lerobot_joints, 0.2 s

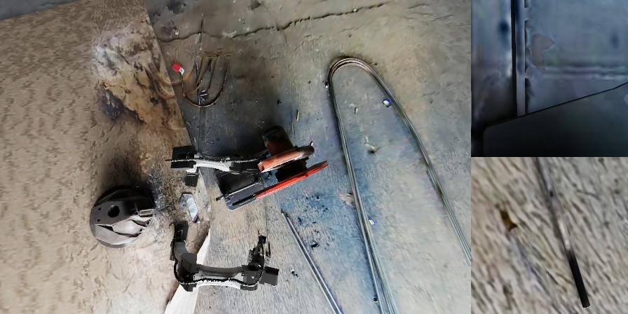R joints 2 115 104 -62 -17 -82, 450 -145 149, 27 31 -91, 96 -9 26, 31. L joints 6 89 55 -29 -12 -21, 354 285 80, 42 25 -87, 51 -86 0, 37. Camera 273 96 1194, -3 20 -98, 99 16 0
{"right_j1.pos": 2.0, "right_j2.pos": 114.9, "right_j3.pos": 104.4, "right_j4.pos": -62.4, "right_j5.pos": -17.4, "right_j6.pos": -82.4, "right_grip.pos": 33, "left_j1.pos": 6.4, "left_j2.pos": 88.8, "left_j3.pos": 54.6, "left_j4.pos": -28.6, "left_j5.pos": -11.9, "left_j6.pos": -21.4, "left_grip.pos": 40}

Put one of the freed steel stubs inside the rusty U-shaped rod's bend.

{"right_j1.pos": 2.0, "right_j2.pos": 114.9, "right_j3.pos": 104.4, "right_j4.pos": -62.4, "right_j5.pos": -17.4, "right_j6.pos": -82.4, "right_grip.pos": 34, "left_j1.pos": 6.1, "left_j2.pos": 86.5, "left_j3.pos": 55.0, "left_j4.pos": -31.9, "left_j5.pos": -11.7, "left_j6.pos": -21.9, "left_grip.pos": 0}
